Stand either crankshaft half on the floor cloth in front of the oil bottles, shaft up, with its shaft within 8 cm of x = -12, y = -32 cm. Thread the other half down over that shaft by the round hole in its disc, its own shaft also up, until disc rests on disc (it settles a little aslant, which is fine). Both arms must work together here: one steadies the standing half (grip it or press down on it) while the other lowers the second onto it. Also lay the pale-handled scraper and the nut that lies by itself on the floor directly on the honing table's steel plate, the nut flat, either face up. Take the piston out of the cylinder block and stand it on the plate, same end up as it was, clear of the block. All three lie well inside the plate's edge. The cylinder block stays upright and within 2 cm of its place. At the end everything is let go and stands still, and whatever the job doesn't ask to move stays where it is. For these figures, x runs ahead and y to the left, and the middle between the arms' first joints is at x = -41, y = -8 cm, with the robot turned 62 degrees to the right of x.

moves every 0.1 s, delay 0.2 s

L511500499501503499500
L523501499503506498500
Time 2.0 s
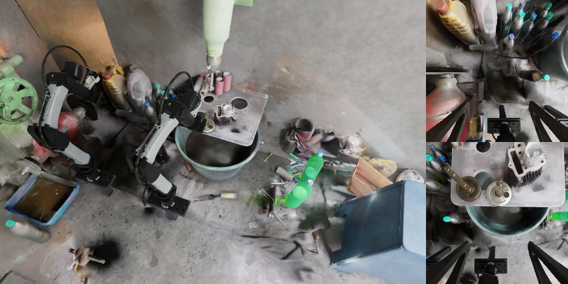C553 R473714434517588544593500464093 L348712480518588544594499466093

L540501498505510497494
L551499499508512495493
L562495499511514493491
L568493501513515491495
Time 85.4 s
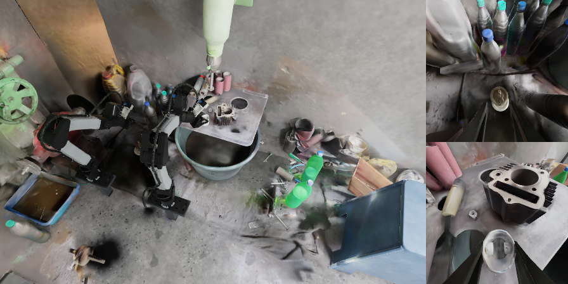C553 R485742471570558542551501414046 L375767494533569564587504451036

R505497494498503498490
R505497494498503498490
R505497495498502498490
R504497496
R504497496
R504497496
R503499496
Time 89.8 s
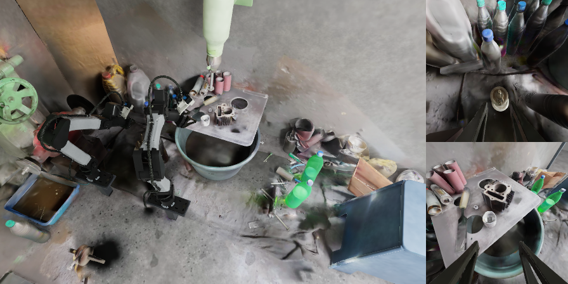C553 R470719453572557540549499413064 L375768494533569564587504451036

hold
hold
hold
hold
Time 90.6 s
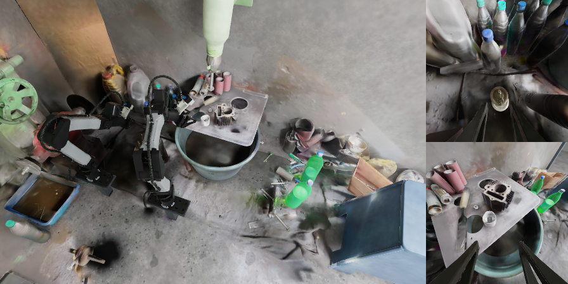C553 R470718453572557540549499413064 L375768494533569564587504451036

hold
hold
hold
hold
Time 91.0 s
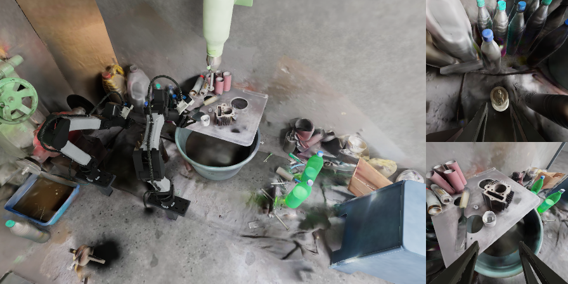C553 R470718453572557540549499413064 L375768494533569564587504451036

hold
hold
hold
hold
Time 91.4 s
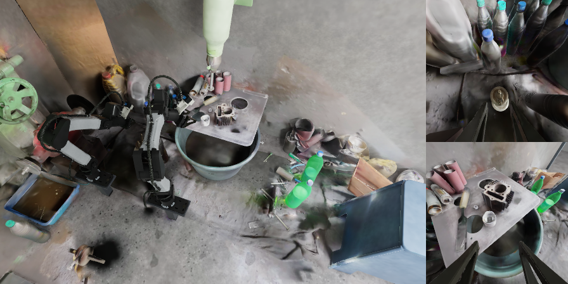C553 R470718453572557540549499413064 L375768494533569564587504451036

done
